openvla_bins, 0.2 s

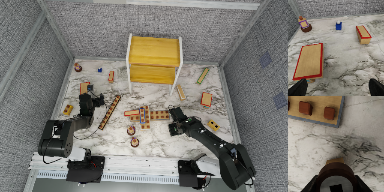R 183 199 965, -8 26 96, 97 -22 14, 51. L -318 -9 1016, -9 -57 81, 99 2 13, 92. Camera 981, 2 -48 -88

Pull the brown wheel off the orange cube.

128 128 127 128 128 128 27 128 128 128 128 128 128 247
